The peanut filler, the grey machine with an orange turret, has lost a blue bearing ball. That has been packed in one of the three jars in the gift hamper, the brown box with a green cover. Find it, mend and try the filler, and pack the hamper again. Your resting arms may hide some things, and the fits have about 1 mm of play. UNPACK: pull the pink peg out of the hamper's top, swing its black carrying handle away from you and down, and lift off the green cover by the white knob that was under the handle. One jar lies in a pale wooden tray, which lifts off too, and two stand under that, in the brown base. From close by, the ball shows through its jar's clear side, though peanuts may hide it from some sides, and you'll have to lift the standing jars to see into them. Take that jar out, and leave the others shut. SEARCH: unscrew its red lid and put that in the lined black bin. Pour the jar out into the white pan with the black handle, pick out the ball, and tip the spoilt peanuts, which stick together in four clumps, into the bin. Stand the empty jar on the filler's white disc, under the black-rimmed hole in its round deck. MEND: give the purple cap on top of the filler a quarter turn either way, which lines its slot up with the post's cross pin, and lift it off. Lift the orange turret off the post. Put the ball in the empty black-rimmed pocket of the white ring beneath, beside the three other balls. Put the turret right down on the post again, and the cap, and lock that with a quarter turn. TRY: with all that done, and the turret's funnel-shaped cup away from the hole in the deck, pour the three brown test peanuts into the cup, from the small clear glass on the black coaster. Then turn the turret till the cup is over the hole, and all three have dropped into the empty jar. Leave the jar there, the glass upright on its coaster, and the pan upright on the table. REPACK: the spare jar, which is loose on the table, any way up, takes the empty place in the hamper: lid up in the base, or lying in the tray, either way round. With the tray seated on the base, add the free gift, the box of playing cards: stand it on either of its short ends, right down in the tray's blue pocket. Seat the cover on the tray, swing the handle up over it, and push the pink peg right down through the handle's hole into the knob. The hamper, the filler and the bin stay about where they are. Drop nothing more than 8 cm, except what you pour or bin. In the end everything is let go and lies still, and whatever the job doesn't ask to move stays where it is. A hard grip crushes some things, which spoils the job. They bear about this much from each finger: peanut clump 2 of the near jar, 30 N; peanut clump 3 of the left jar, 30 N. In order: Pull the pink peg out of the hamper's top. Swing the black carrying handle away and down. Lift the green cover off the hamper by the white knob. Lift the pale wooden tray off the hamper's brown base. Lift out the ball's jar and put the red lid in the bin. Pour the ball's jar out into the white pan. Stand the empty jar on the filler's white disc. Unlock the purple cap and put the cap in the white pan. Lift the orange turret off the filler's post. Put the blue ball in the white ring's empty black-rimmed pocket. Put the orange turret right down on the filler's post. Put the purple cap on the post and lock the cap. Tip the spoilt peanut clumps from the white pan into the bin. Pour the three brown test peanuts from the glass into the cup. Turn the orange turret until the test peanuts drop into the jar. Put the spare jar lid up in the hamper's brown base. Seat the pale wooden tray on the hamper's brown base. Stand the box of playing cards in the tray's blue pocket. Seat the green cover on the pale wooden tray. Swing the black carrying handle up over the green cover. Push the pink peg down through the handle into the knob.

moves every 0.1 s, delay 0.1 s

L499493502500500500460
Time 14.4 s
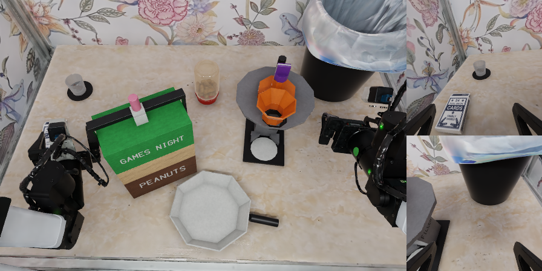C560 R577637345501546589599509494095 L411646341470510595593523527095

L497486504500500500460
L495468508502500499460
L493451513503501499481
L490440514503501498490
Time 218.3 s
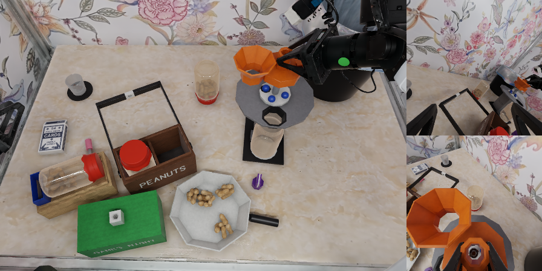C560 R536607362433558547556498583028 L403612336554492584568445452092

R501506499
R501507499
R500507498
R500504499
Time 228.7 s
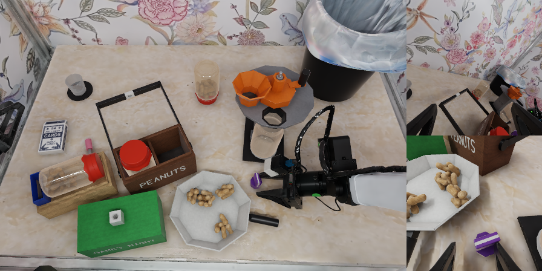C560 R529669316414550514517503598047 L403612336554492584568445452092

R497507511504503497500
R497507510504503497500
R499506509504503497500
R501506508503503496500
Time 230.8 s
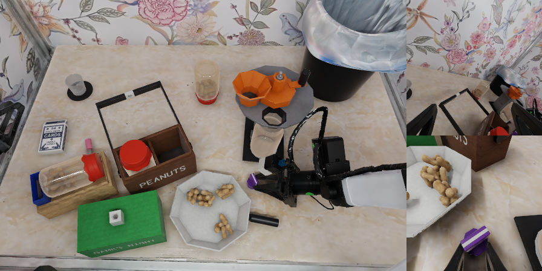C560 R528672318417552518520499598027 L403612336554492584568445452092

R499497501
R499497501
R500497502
R500497502
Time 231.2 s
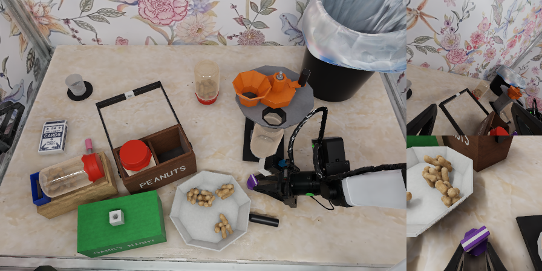C560 R527672318416552517520500598027 L403612336554492584568445452092

R500497502
R500497502
R500497502
R499498502
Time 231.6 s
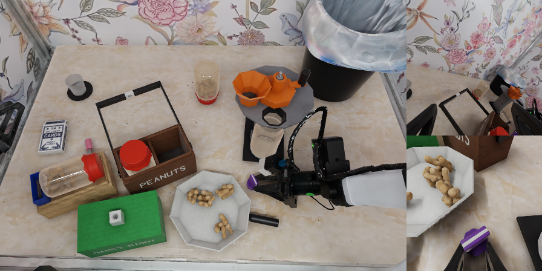C560 R527672318416552517520500598027 L403612336554492584568445452092

R499498502
R500499502
R500499502
R500499502
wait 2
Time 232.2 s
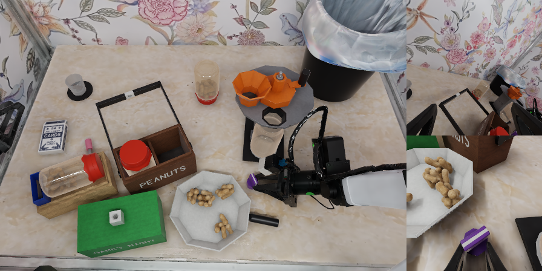C560 R527671318416552517519499598027 L403612336554492584568445452092

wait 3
R500498499
R500495498
R500487498
R501482497498500499500
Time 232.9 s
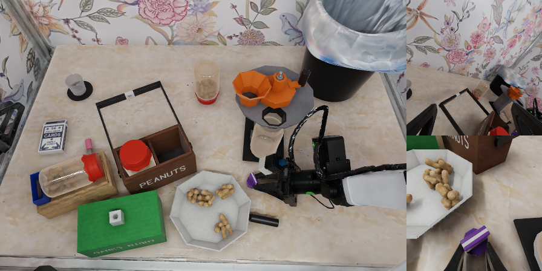C560 R527670318416551518519498598027 L403612336554492584568445452092

R501477498
R501477497496500499500
R502474497495500499500
R503470498495500499500
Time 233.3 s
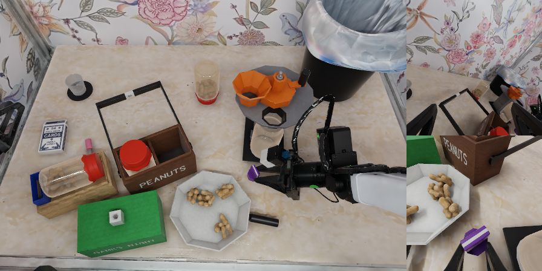C560 R527661320416551519519496598027 L403612336554492584568445452092

R504459502495500500500
R505450506494499500500
R506444510493499500500
R507442511492499500500
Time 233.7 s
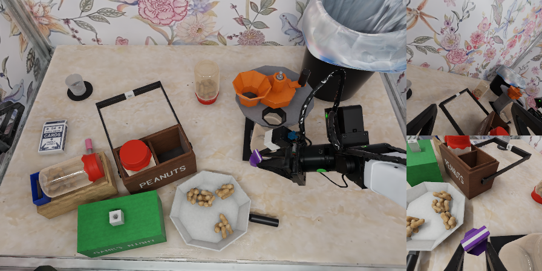C560 R527645324415550519518494598027 L403612336554492584568445452092

R506444511491499500500
R505447512489498500500
R502454518488497500500
R501461524487496501500
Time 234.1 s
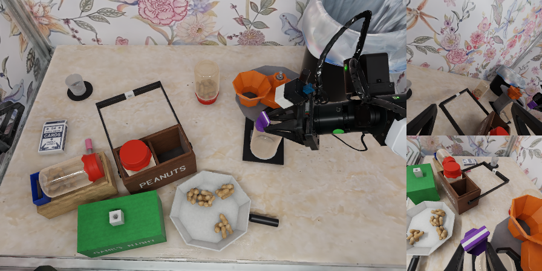C560 R528621333414548519517490598027 L403612336554492584568445452092

R504469531488496502500
R508472536489497503500
R513479536490497503500
R516483533491498503500
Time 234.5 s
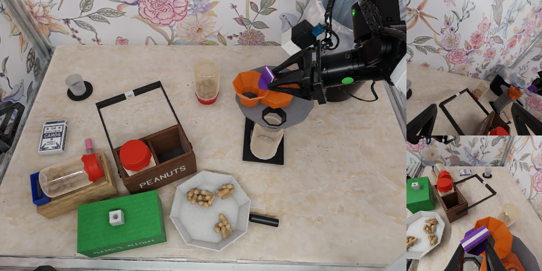C560 R530604350412545516513491599027 L403612336554492584568445452092

R515493524491498503500
R514501516491498503500
R508508505490498502500
R506516501490499500500
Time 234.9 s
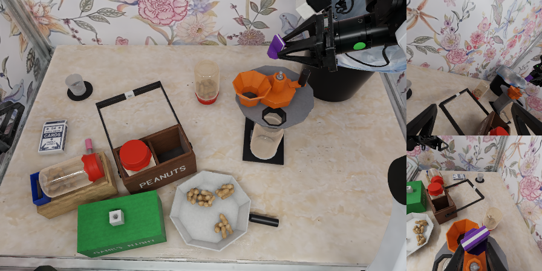C560 R534599360411543515512490599027 L403612336554492584568445452092

R504522500491499499500
R504524501492500497500
R504526503492500496500
R504527503492501495500
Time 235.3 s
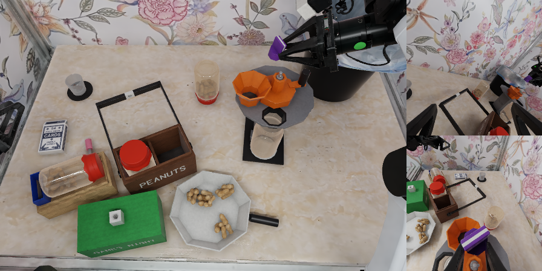C560 R534600359411544513511492599027 L403612336554492584568445452092

R504528502493501494500
R504526502493501494500
R504527502493501493500
R503527501494501492500
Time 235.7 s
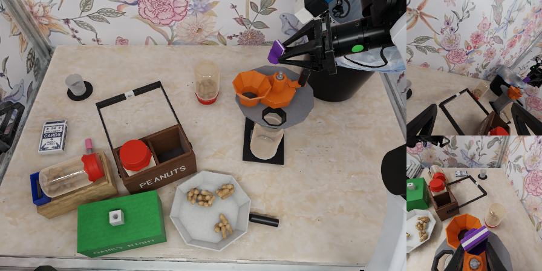C560 R534603360412546512510493599027 L403612336554492584568445452092

R503527501493502492500
R504526501493502493500
R504521501494502495500
R503517500495501496500
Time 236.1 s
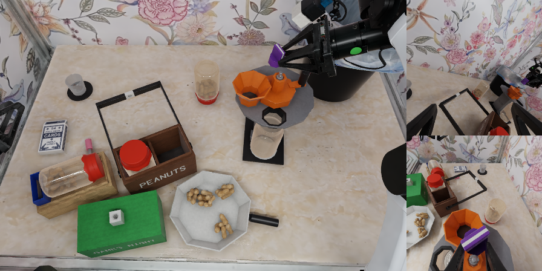C560 R535606360414549513511494599027 L403612336554492584568445452092

R503515499495501496500
R503514499495501496500
R502513499495501497500
R501511499495501498500
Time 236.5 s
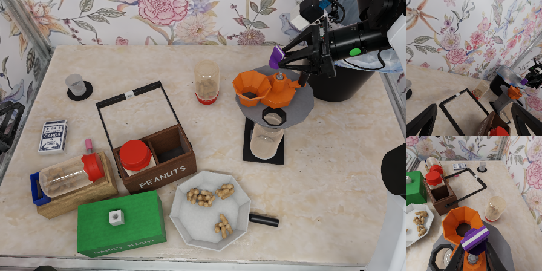C560 R536607360415551513512495599027 L403612336554492584568445452092

R501508499496500499500
R500504499
R499503500
hold
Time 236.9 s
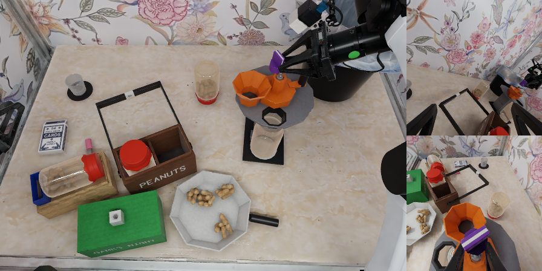C560 R536610360416552511512498599027 L403612336554492584568445452092

hold
R500498501
R500497501
R500497501
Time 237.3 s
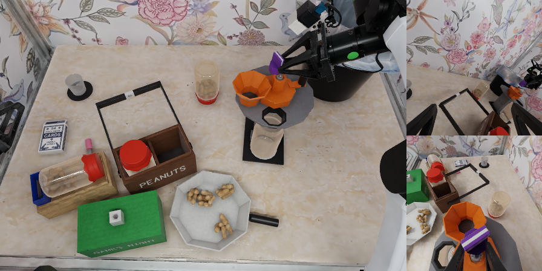C560 R536610360416553511512499599027 L403612336554492584568445452092

R500498500
R500499500
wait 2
R500500500
R500501499
R499503499
R499505499
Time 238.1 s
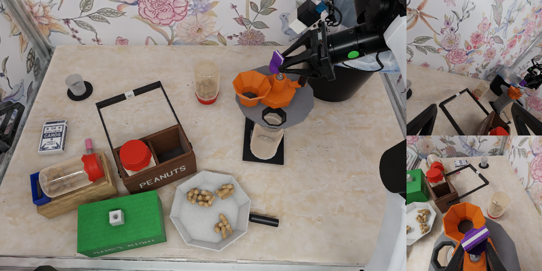C560 R536610360416552511512499599027 L403612336554492584568445452092

R500506499
R499504499
R499502498
R500505498
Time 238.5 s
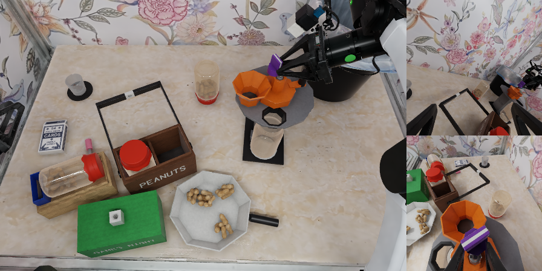C560 R536613360415551510511500599027 L403612336554492584568445452092

R501507498
R502510498
R503509497
R503505497501501497500
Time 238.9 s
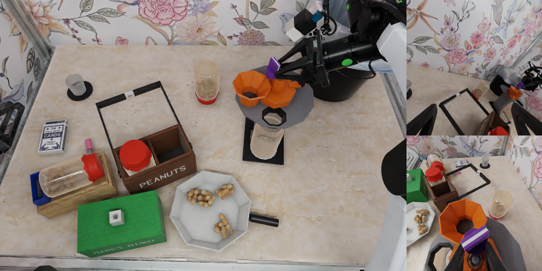C560 R535615361414550509511500599027 L403612336554492584568445452092

R503501497502501497500
R503500497501501497500
R503500497501501497500
R503500497501501497500
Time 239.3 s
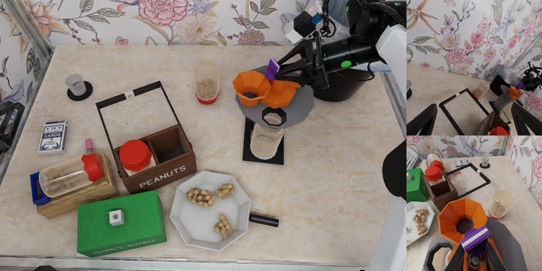C560 R535616360414550510511499599027 L403612336554492584568445452092

R503500497501501497500
R503501497501501497500
R503500498
R502500497
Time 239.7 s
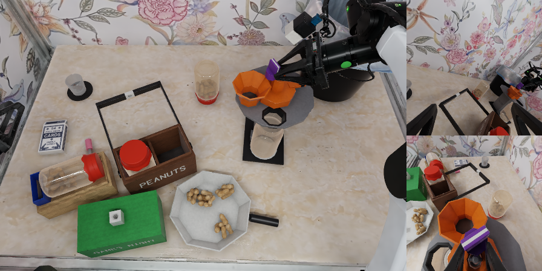C560 R535616360415551511511497599027 L403612336554492584568445452092

R501500497
R501501497
R501500498
R501500498
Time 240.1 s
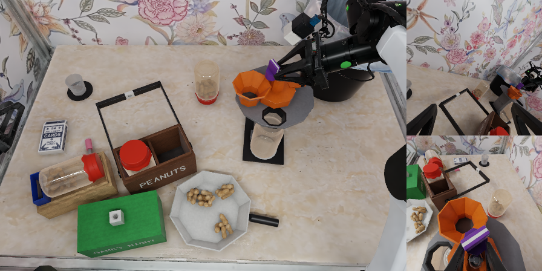C560 R535616360415552511511496599026 L403612336554492584568445452092

R501500498
R501500498
R501500498
R501500498
R501500498
R501500498
hold
R501500499498502500500
R501500499498505500500
R501500500498510500500
R501500505501516500500
R500500510502521501500
R499500512501525501500
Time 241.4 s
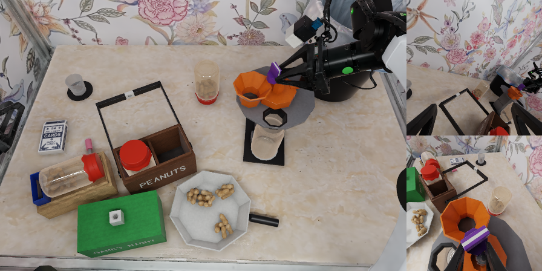C560 R536616357417552520522497597026 L403612336554492584568445452092

R498500514500528501500
R498499517500529502500
R500499519500530502500
R501499519500531503500
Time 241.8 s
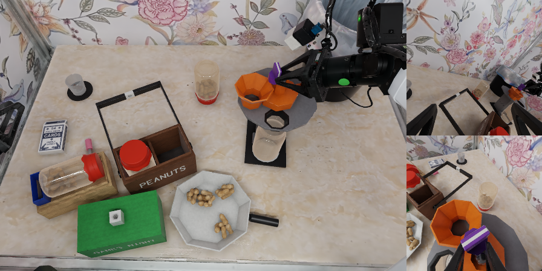C560 R536616357424553538544497590026 L403612336554492584568445452092

R501499518501531503500
R502499518501532503500
R503499518501532503500
R503499517501532503500
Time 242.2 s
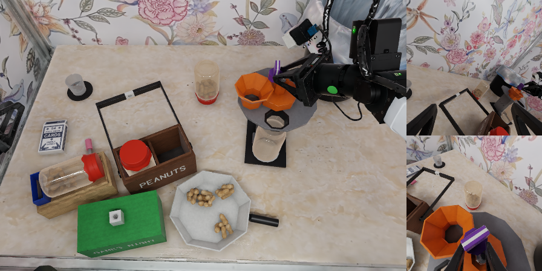C560 R536616358437553557566498575026 L403612336554492584568445452092

R504499516502532503500
R505499515502532503500
R505499515503532503500
R506500514503532502500
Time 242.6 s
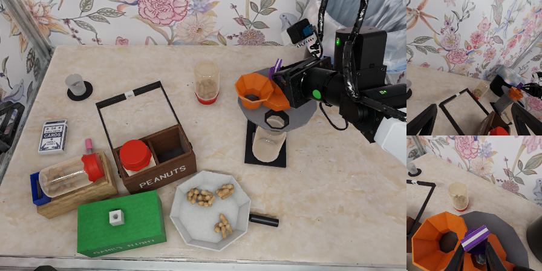C560 R536616360455554572584499554026 L403612336554492584568445452092

R507500513503532502500
R507500512503533503500
R508500511503533503500
R508500511503533503500
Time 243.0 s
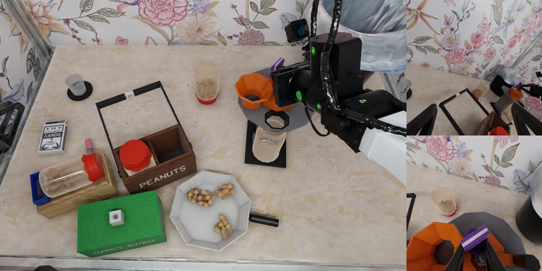C560 R536616361477554581596498529026 L403612336554492584568445452092

R508499511503531502500
R508498510503529502500
R507499509503524501500
R507498508503520501500
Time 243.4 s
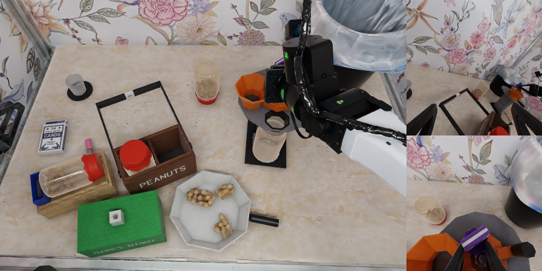C560 R537616362499553585600499502026 L403612336554492584568445452092

R506498508503515501500
R504498507503510500500
R503498506503507500500
R502498506503506499500
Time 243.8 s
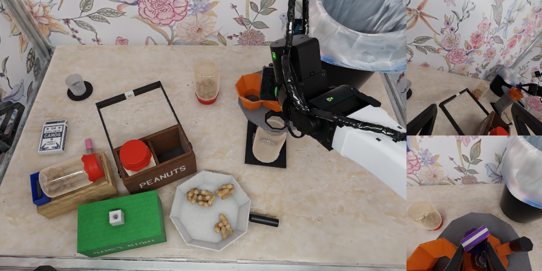C560 R537616362504553585600501495026 L403612336554492584568445452092

R502498506503506499500
R502498506503505499500
R501498505503503499500
R501498505
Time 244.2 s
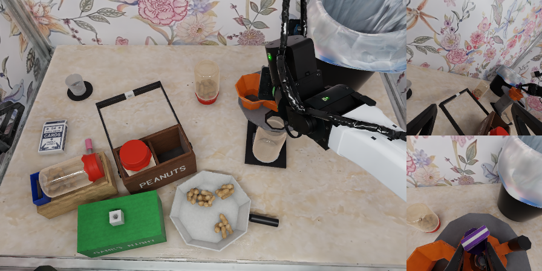C560 R538616362508553585600499491026 L403612336554492584568445452092

R501498504
R500498504
R498499503
R498498503
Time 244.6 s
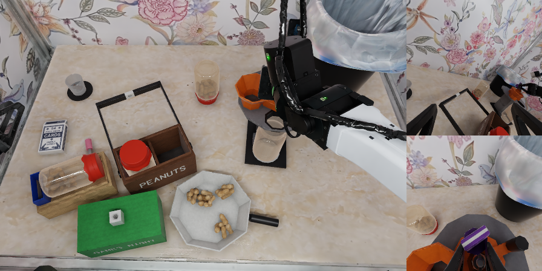C560 R539616363511552585599498488026 L403612336554492584568445452092

R497499502
R497499502
R497499502
R497499502
R496499501
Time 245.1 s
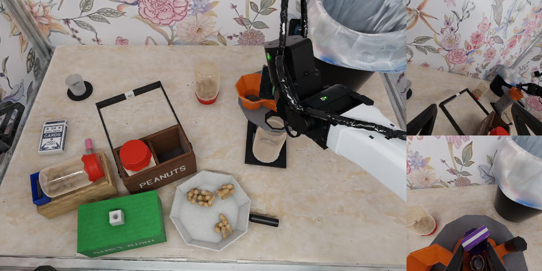C560 R539616363512552585599498488026 L403612336554492584568445452092

R495499501
R494499501500498502500
R495497501500498502500
R496495501
R497489501
R498483502
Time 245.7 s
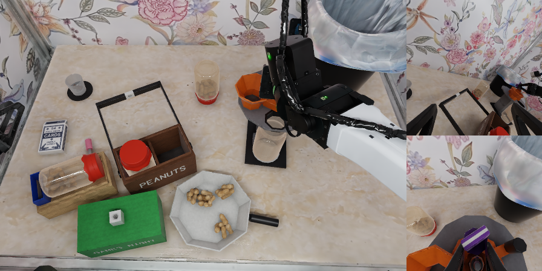C560 R539616363511552585599498488026 L403612336554492584568445452092

R499479501500494502500
R499475499501490502500
R499480496501483501500
R498479493502477501500
